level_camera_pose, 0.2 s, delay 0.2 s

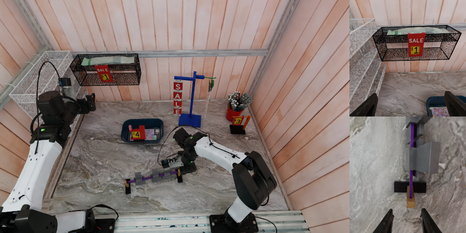R 32 807 336, -24 97 -7, -22 2 97, 38. L -388 504 529, -3 25 97, 100 0 3, 90. Camera 893, 0 77 64, 100 0 0
R508702334476597493478502597038 L403626382497525597600500503090

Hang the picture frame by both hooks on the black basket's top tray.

R506705335475597495479500598038 L403626382497525597600500503091
